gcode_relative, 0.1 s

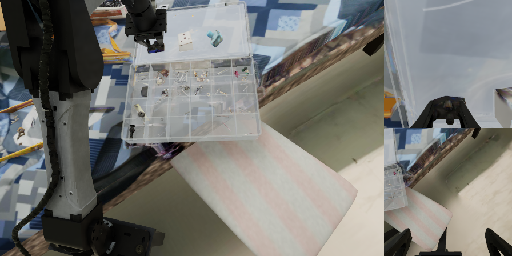R 278 -273 325, 47 0 -88, -1 -100 -1, 93. L 498 246 38, 10 0 -99, 22 -98 3, 33. Camera 54 -6 559, 37 17 -91, 20 -97 -10

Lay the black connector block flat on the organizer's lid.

T1 G91 G1 X0.0 Y0.0 Z0.0 A0.0 B0.0 C0.0 S93.2
T2 G91 G1 X-0.2 Y0.1 Z2.6 A0.0 B0.0 C0.0 S31.6
